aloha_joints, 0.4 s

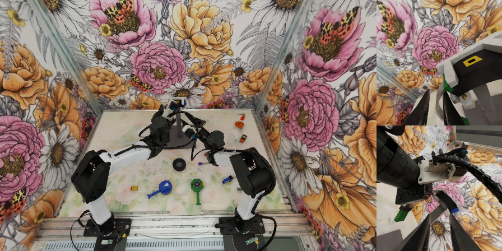R joints 24 102 47 76 -24 -40, 403 -50 293, 61 72 34, 32 -61 72, 35. L joints -41 104 72 34 -45 35, 463 56 307, 100 7 4, 8 -84 -54, 25. Camera -140 -58 887, 64 -1 -77, -1 -100 0
[-0.708, 1.813, 1.262, 0.599, -0.790, 0.615, 0.26, 0.417, 1.782, 0.822, 1.328, -0.426, -0.700, 0.37]

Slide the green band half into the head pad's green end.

[-0.666, 1.804, 1.121, 0.649, -0.775, 0.323, 0.27, 0.417, 1.782, 0.822, 1.328, -0.426, -0.700, 0.37]
